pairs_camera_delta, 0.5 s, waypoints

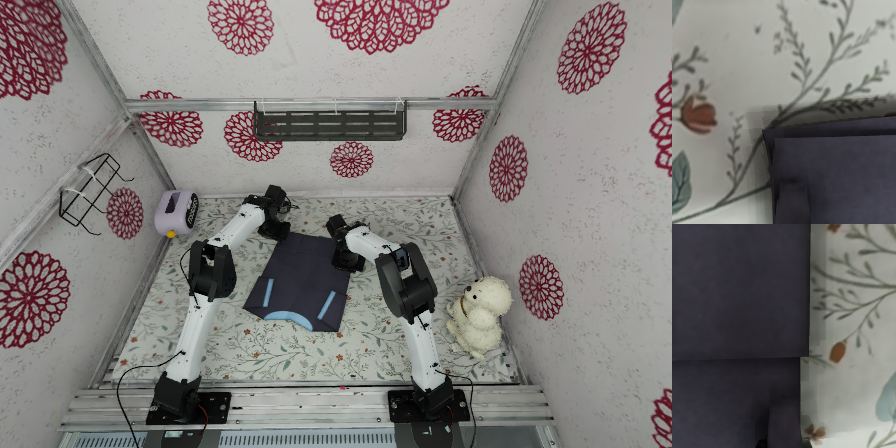R 46 154 999, 5 50 86, 96 21 -18, 11. L -208 51 1075, 7 43 90, 96 21 -17, 11. Camera 875, 0 -65 -76

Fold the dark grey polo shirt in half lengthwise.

R: position x=+12 y=-6 z=-21 rotation rx=+23.6 ry=+5.1 rz=-4.8 grip=-11 | L: position x=-14 y=-24 z=-41 rotation rx=+9.9 ry=+2.1 rz=-1.5 grip=-11
